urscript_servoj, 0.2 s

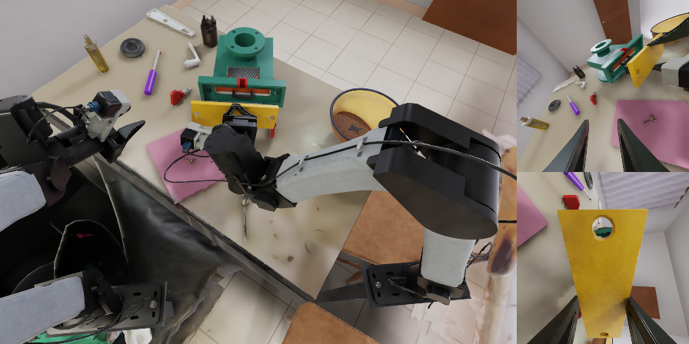R joints 60 119 63 33 55 -61, 362 50 124, 97 6 -22, 23 -15 96, 60. L joints 12 74 28 19 47 46, 345 257 161, 74 -60 -31, -67 -62 -40, 39. Camera -26 46 605, 46 -7 -89, -8 -100 4
servoj([1.0548, 2.0775, 1.0988, 0.5759, 0.9565, -1.0673]) # right
rq_move(89) # right
servoj([0.2045, 1.2914, 0.4845, 0.3266, 0.8264, 0.8024]) # left
rq_move(147) # left

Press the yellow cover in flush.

servoj([1.0590, 2.2317, 1.0341, 1.0953, 1.0670, -1.4316]) # right
rq_move(201) # right
rq_move(145) # left
